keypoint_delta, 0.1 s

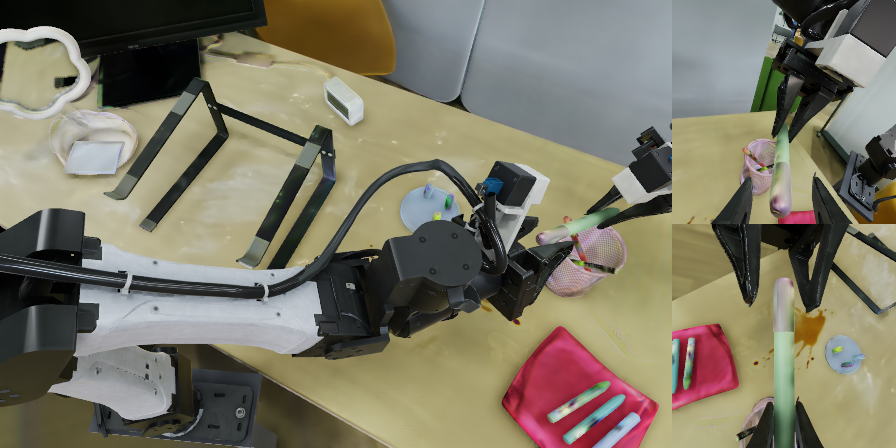R 281 470 269, -67 72 -16, -39 -16 91, 14. L 203 451 232, 88 16 45, 48 -33 -81, 41. Camera 695, -4 87 49, 100 4 0

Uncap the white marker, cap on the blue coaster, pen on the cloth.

R500500500495498512505502488 L499501499503500497498503504
